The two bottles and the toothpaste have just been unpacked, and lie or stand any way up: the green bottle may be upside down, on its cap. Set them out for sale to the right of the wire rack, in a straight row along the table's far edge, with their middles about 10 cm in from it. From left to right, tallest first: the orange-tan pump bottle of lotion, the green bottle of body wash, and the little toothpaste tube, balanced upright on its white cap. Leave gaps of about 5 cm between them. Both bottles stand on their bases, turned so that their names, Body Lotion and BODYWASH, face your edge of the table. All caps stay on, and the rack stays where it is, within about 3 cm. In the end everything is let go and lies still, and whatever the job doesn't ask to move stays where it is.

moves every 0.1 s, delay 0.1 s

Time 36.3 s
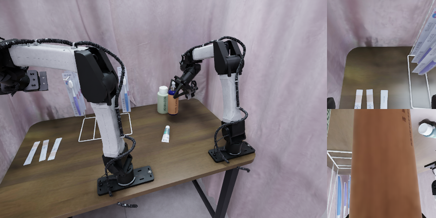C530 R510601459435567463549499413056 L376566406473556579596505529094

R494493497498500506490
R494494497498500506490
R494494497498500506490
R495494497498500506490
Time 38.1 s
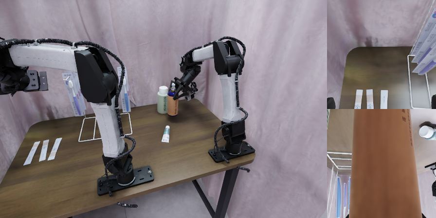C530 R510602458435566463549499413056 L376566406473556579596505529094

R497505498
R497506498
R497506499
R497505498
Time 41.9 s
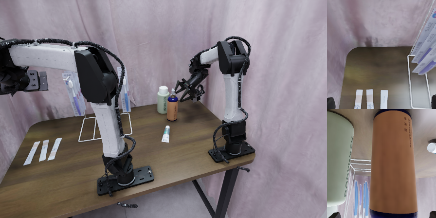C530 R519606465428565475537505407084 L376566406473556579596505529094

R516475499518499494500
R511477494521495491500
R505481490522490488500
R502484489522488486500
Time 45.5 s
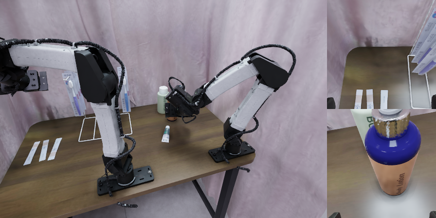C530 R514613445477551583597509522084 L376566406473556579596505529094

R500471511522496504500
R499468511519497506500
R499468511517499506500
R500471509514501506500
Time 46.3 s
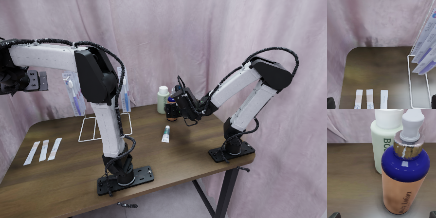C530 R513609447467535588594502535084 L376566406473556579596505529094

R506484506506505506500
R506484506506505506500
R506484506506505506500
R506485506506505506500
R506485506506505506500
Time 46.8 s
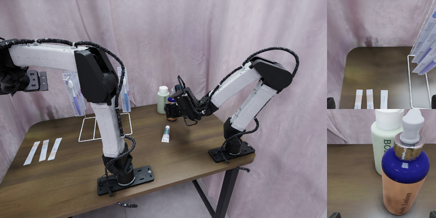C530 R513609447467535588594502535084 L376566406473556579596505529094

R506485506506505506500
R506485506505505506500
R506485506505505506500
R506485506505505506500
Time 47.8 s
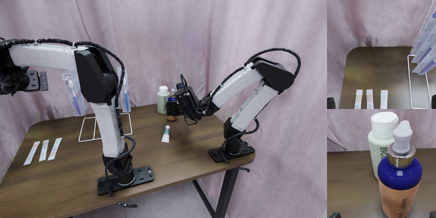C530 R514606448468530590594504533084 L376566406473556579596505529094

R501497502
R501497501
R500498501
R500498501
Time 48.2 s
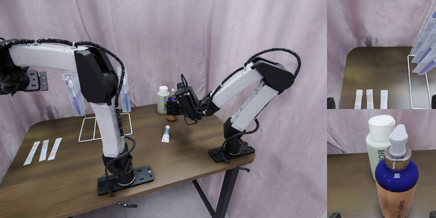C530 R514605448469529590595504532084 L376566406473556579596505529094

R500498501
R500499504501500500500
R500501507501499499500
R500503511501497499500
R498506512500494498500
R493508515499494496500
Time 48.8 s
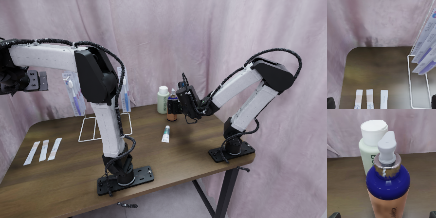C530 R517605451471528592596503529084 L376566406473556579596505529094

R488509517498494495500
R484510518497496495500
R481505517498497497500
R479497514499497501500
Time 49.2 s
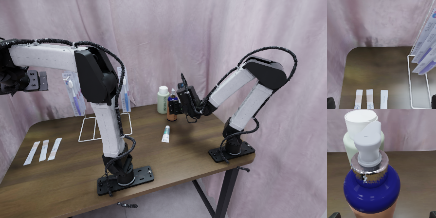C530 R518610457475532591596496528084 L376566406473556579596505529094

R480495512499498502500
R483496511
R484498510499498501500
R485499509
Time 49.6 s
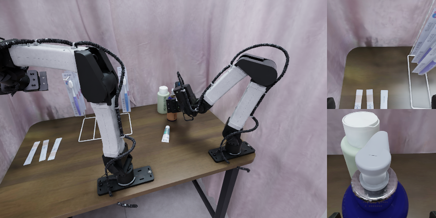C530 R516610461477533591596496526084 L376566406473556579596505529094

R485499508499498501500
R484498509499499501500
R484498509
R486498507
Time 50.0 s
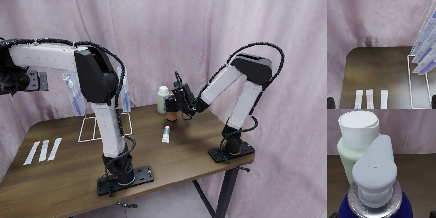C530 R515610463478534592597494525084 L376566406473556579596505529094

R489499505
R489498503499498502500
R489498503499497502500
R488498502499497502500
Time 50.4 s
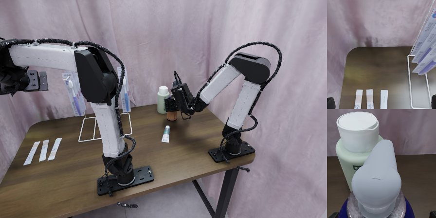C530 R515610464479534592597494524084 L376566406473556579596505529094

R488498502499497502500
R488498502499497502500
R488498502499497502500
R488498502499497502500
R488498502499497502500
R488498502499497502500
R490499501499497501500
R494500500
R497501500
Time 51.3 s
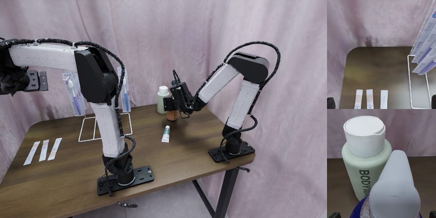C530 R513610465477534591597496526084 L376566406473556579596505529094

R498501500
hold
hold
hold
hold
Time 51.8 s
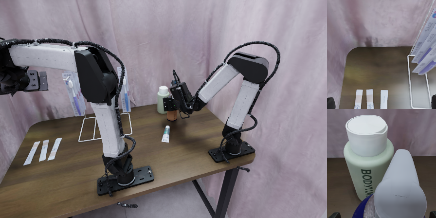C530 R512610465477535591596496526084 L376566406473556579596505529094

hold
hold
R500500500500500500460
R500500500500500500460
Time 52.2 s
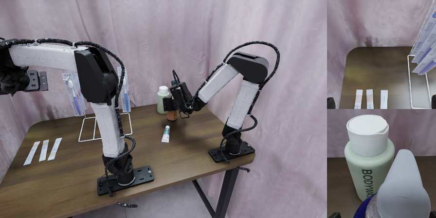C530 R512610465476535591596496527075 L376566406473556579596505529094

R500500500500500500460
R499500499500500500460
R500500499500500500460
R500500499500500500460
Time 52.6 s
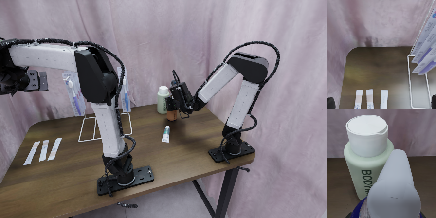C530 R512610465477535591596496527056 L376566406473556579596505529094

R499491500501501501490
R498481501502501502490
R498467502503501504490
R498452502504502506490
R493440494504503509490
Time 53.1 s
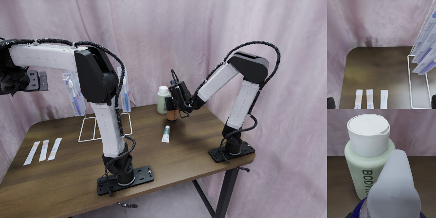C530 R512609465477537590596494527056 L376566406473556579596505529094

R486431487505504510490
R477443485504505510490
R472458487502508508490
R475472492501510506490
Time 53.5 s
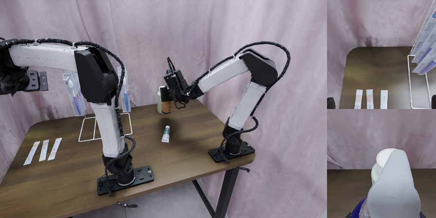C530 R503594462473534590596499529056 L376566406473556579596505529094

R473483501501512504490
R472488505501512504490
R475486508502511505490
R475484513504510506490
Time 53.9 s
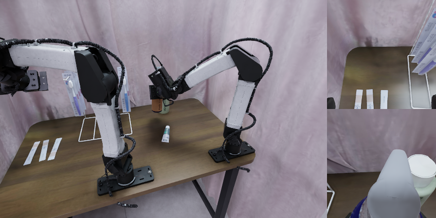C530 R491593462476538590597499526056 L376566406473556579596505529094

R474483517505510507490
R480483515505510507490
R482484520505510506490
R484484526506510505490
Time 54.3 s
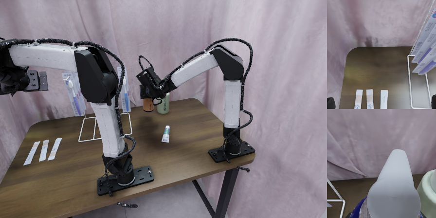C530 R480594465478538590597501523056 L376566406473556579596505529094

R484484531507510504490
R488485533507510503490
R496482525507509503490
R497481521508508503490
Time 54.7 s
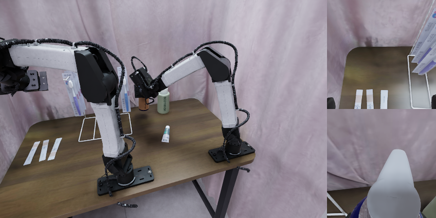C530 R474597473482538591598500519056 L376566406473556579596505529094

R498481518508508503490
R497482518508508503490
R500485516508508504490
R502484513508507504490
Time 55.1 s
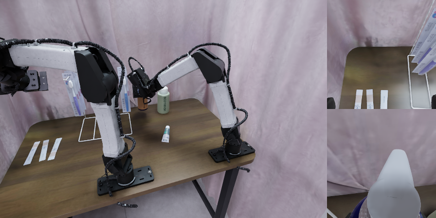C530 R471599477484538591598497518056 L376566406473556579596505529094

R503483511508507505490
R503482510508507506490
R503484509508507506490
R503486508508507506490
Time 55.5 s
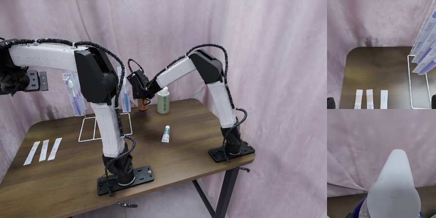C530 R471601478485538591598496518056 L376566406473556579596505529094

R504486508508507505490
R505485507508507505490
R507484506507507505490
R507483506507507505490
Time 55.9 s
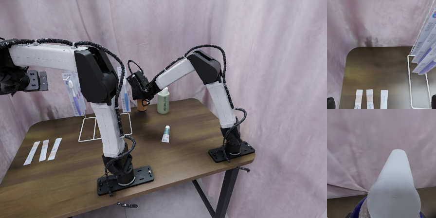C530 R470602479485537592598497518056 L376566406473556579596505529094

R508483506507507504490
R508484506507507504490
R508484506507507504490
R508484505506507504490
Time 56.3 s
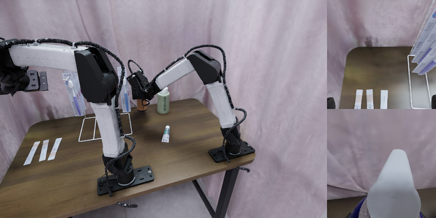C530 R470602479485536592598497518056 L376566406473556579596505529094

R508485505506507504490
R508485505506507504490
R508485505506507504490
R508485505506507504490
R508485505506507504490
R507486505506506504490
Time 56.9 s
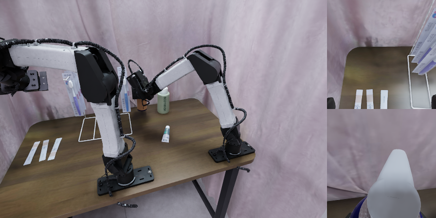C530 R470601479485535592599498516056 L376566406473556579596505529094

R506488504505505503490
R505491502503504502490
R504494501502502501490
R504496500
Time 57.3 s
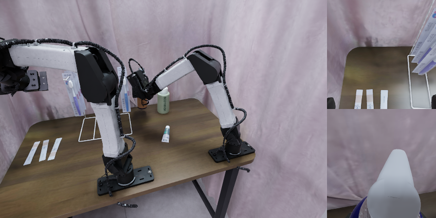C530 R471599480488532594599499513056 L376566406473556579596505529094

R503496500
R503496500
R503497500
R503497500
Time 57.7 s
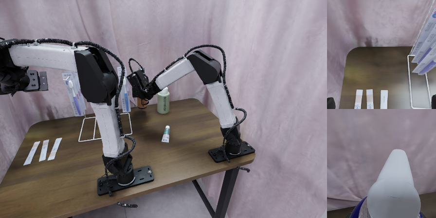C530 R471599481488531594599500512056 L376566406473556579596505529094

R504497500
R504497500
R504497500
R503497500
R504500499500501499490
R504503499499500497490
R505505499498500497490
R505508498497500496490
R505510497496499494490
R505512497496499494490
R505513497496498493490
R505515496495498493490
R504516496495498493490
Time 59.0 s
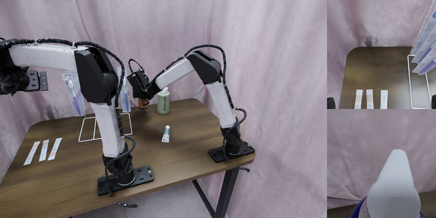C530 R472600481489532594599498512056 L376566406473556579596505529094

R504518496495498494490
R503519496495498495490
R502521496496498495490
R501523496496498495490
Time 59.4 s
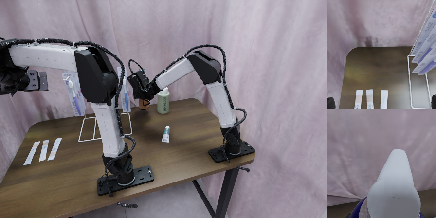C530 R473601480490533594599496512056 L376566406473556579596505529094

R501524497496497496490
R500523497496498497490
R499521497497498498490
R497518498497498499490
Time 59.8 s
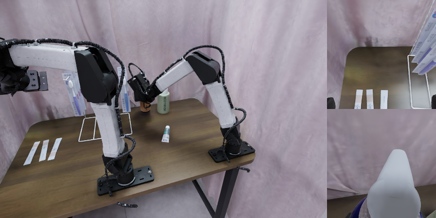C530 R474605480491535593599493512056 L376566406473556579596505529094

R497518498498498500490
R498518498498498500490
R498518497498497500490
R498518497498497499490
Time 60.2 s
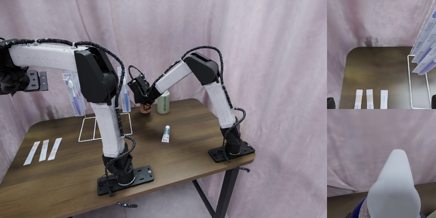C530 R474608480491535593599492512056 L376566406473556579596505529094

R497517498498498500490
R496517498498498500490
R497515498497498499490
R498515497497498498490
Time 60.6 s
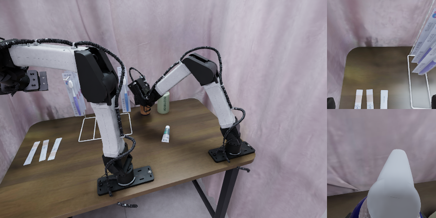C530 R474610480491534593599494512056 L376566406473556579596505529094

R499515497497497498490
R499515497497497498490
R499515497497497498490
R499515497496498497490
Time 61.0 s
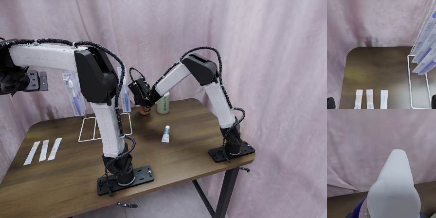C530 R473610480491534594599495512056 L376566406473556579596505529094

R499515497496497497490
R499515497496497497490
R499515497496497497490
R499515497496497497490
R499515497496498497490
R499515497496498497490
R499515497496498497490
R499515497496497496490
R499515497496497497490
R499515497496497496490
R499515497496498497490
R499515497496498497490
R499515497496498497490
R499515497496497497490
R499515497496497496490
R499515497496497496490
R499515497496498497490
R499515497496498497490
R499515497496498497490
R499515497496497496529
R499515497496497496529
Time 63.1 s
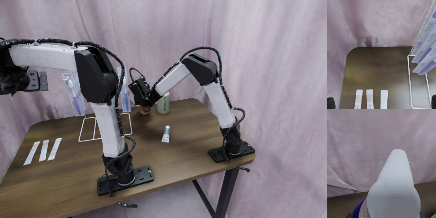C530 R473610480490534594599495512057 L376566406473556579596505529094

R499515497496497496526
R500516496496498496500
R500516496496497495500
R500516496496498495500
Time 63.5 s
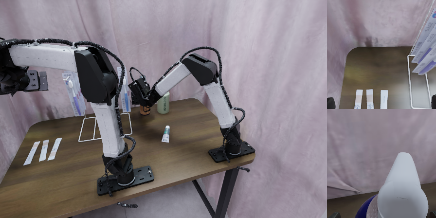C530 R473609481490533594599496512085 L376566406473556579596505529094

R500516496496498495500
R500516496496498495500
R500516496496497495500
R501508491497497497500
R501499486499498498500
R503495472499495498500
R506490461500493498500
R505486463500493499500
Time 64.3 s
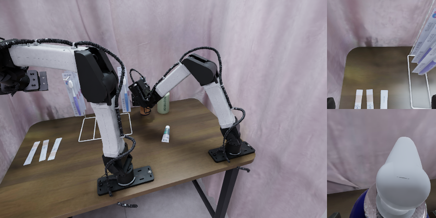C530 R474612478489535593599494514085 L376566406473556579596505529094

R505478466501491499500
R508479472501491498500
R510484473501491496500
R505486475501490496500
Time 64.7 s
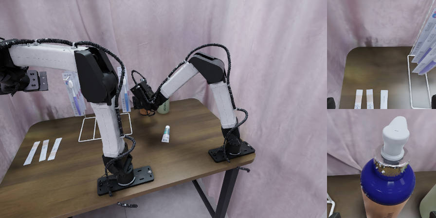C530 R476609468483535592597491521085 L376566406473556579596505529094

R504488478501488493500
R505491482501487490500
R505491484501486490500
R502492486501488492500
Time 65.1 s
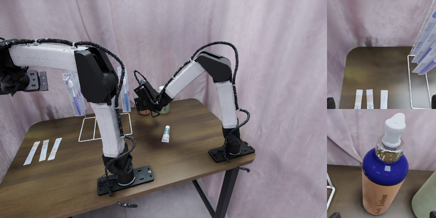C530 R478608464479535591594483528085 L376566406473556579596505529094

R501493486501488492500
R500493486501487492500
R501493484501486491500
R501492484501486491500
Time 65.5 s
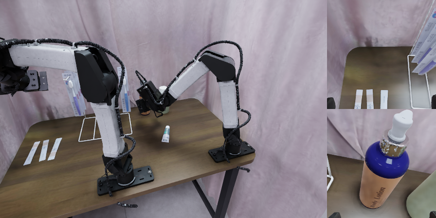C530 R480608462475537590590474536085 L376566406473556579596505529094

R499491487500489495500
R498492489500492497500
R498494490499494499500
R498494490499495500500
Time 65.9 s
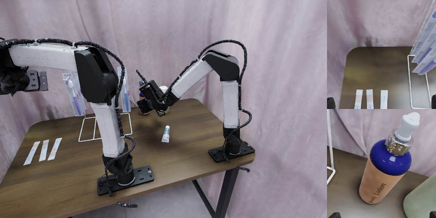C530 R480607461471538588586469541085 L376566406473556579596505529094

R499494491499495500500
R499494491499495500500
R499494491499495500500
R499494491499496500500
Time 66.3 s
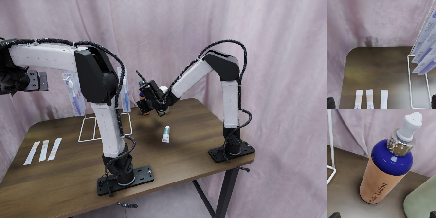C530 R480607461471538588585468542085 L376566406473556579596505529094

R499494491499496501500
R500494491499496501500
R500494491499496501500
R499494491499496501500
R499493491499496501500
R499493491499496501500
R499493491499496501500
R499493491499496501500
R499493491499496501500
R499494492499497500500
R500499495
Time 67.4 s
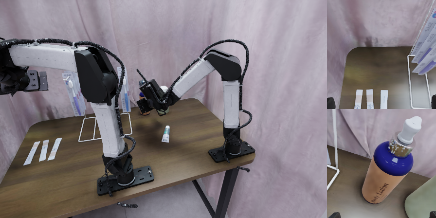C530 R479605460468537587585470544085 L376566406473556579596505529094

R501504498
R502505499
R502505499
R502505499
R502504499
R502504499
R505505494501494492500
R507506490502488486500
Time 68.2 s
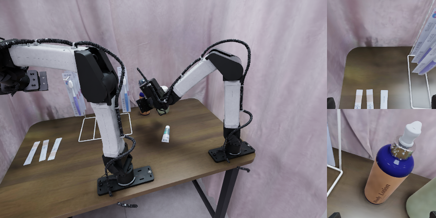C530 R479605459467538587584470545085 L376566406473556579596505529094

R509506485503484481500
R506503484503482480500
R506504483503480479500
R507508483503480477500
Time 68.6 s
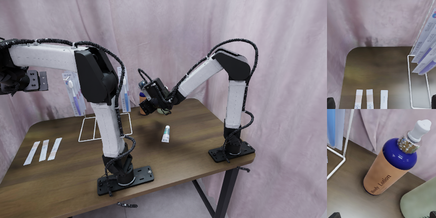C530 R481604455461540583572457555085 L376566406473556579596505529094

R508511482504479476500
R507512482504479476500
R507512481504479476500
R507511481503479476500
